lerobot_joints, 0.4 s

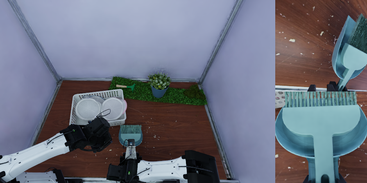R joints 86 88 52 -44 45 81, 140 -40 94, 73 6 -68, 2 -100 -6, 30. L joints -53 73 59 -51 1 -86, 176 69 151, 26 -35 -90, 49 -76 43, 16. Camera -107 -77 907, 63 1 -77, 2 -100 0
{"right_j1.pos": 85.8, "right_j2.pos": 87.7, "right_j3.pos": 51.6, "right_j4.pos": -43.7, "right_j5.pos": 45.5, "right_j6.pos": 81.3, "right_grip.pos": 32, "left_j1.pos": -52.9, "left_j2.pos": 73.3, "left_j3.pos": 58.9, "left_j4.pos": -50.7, "left_j5.pos": 0.6, "left_j6.pos": -86.0, "left_grip.pos": 17}

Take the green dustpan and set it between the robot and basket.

{"right_j1.pos": 88.2, "right_j2.pos": 94.2, "right_j3.pos": 57.6, "right_j4.pos": -51.0, "right_j5.pos": 48.6, "right_j6.pos": 86.4, "right_grip.pos": 21, "left_j1.pos": -53.2, "left_j2.pos": 74.0, "left_j3.pos": 59.4, "left_j4.pos": -51.0, "left_j5.pos": 2.0, "left_j6.pos": -86.5, "left_grip.pos": 17}
